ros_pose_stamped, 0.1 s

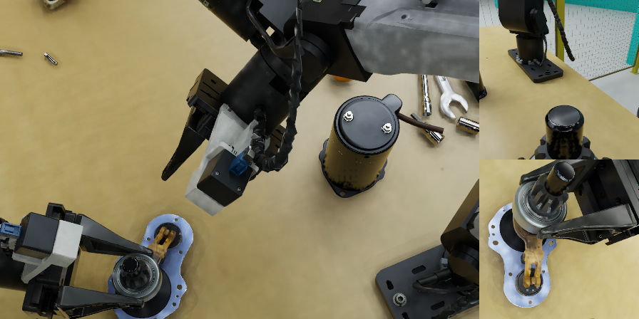R 168 -65 110, -18 75 -64, 72 55 43, 33. L 108 12 80, -51 -86 -6, -86 51 1, 44. Camera -74 -15 758, 35 -15 -93, -39 -92 0
right_pose: {position: {x: 0.1682, y: -0.0648, z: 0.1100}, orientation: {x: -0.323, y: -0.845, z: -0.350, w: 0.243}}
right_gripper: {position: 0.0334}
left_pose: {position: {x: 0.1081, y: 0.0123, z: 0.0796}, orientation: {x: 0.361, y: -0.632, z: 0.336, w: 0.598}}
left_gripper: {position: 0.0440}

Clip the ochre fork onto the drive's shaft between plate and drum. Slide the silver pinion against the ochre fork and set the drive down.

right_pose: {position: {x: 0.1682, y: -0.0645, z: 0.1100}, orientation: {x: -0.323, y: -0.845, z: -0.350, w: 0.243}}
right_gripper: {position: 0.0339}
left_pose: {position: {x: 0.1152, y: 0.0099, z: 0.0710}, orientation: {x: 0.391, y: -0.626, z: 0.357, w: 0.572}}
left_gripper: {position: 0.0000}
